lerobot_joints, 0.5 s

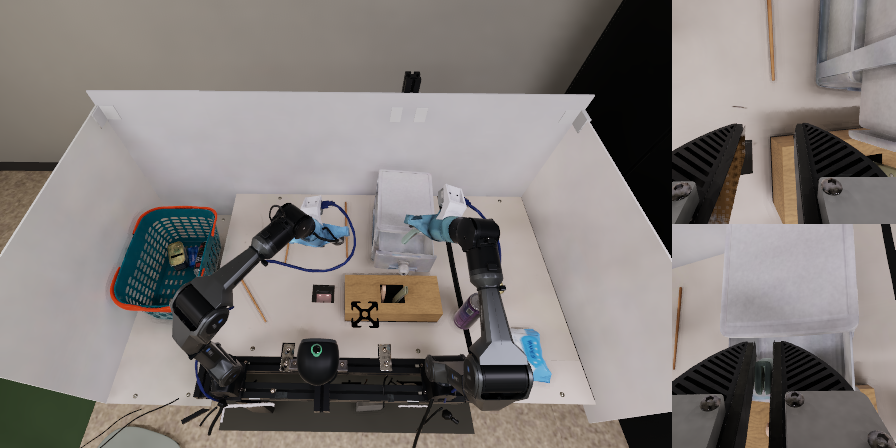R joints 1 67 -77 15 66 10, 317 -220 430, 60 24 -77, -6 -94 -34, 11. L joints -41 92 -88 -1 64 -41, 313 17 346, 33 -30 -90, -4 -95 30, 32. Camera -193 -8 1178, 56 1 -83, 1 -100 0
{"right_j1.pos": 1.0, "right_j2.pos": 67.5, "right_j3.pos": -76.6, "right_j4.pos": 14.5, "right_j5.pos": 65.6, "right_j6.pos": 10.1, "right_grip.pos": 12, "left_j1.pos": -41.1, "left_j2.pos": 92.4, "left_j3.pos": -88.2, "left_j4.pos": -0.5, "left_j5.pos": 63.6, "left_j6.pos": -41.3, "left_grip.pos": 34}

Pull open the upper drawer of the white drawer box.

{"right_j1.pos": -1.7, "right_j2.pos": 74.1, "right_j3.pos": -67.9, "right_j4.pos": 26.3, "right_j5.pos": 59.9, "right_j6.pos": 1.7, "right_grip.pos": 0, "left_j1.pos": -24.5, "left_j2.pos": 102.5, "left_j3.pos": -86.9, "left_j4.pos": 4.9, "left_j5.pos": 57.0, "left_j6.pos": -23.8, "left_grip.pos": 32}
